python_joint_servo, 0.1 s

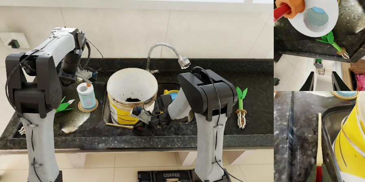R joints 13 120 42 16 -46 -52, 315 -32 15, 16 78 -60, 98 -21 -1, 10. L joints -3 123 113 -75 -25 85, 439 274 193, 10 41 -90, -99 -3 -13, 32. Camera -120 6 702, 70 -6 -71, -4 -100 4
right.servo_j([0.228, 2.090, 0.730, 0.284, -0.809, -0.911])
right.gripper.move(0.010)
left.servo_j([-0.055, 2.148, 1.977, -1.315, -0.429, 1.478])
left.gripper.move(0.032)

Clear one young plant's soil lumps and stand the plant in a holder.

right.gripper.move(0.000)
left.servo_j([0.054, 2.112, 1.896, -1.276, -0.277, 1.377])
left.gripper.move(0.033)
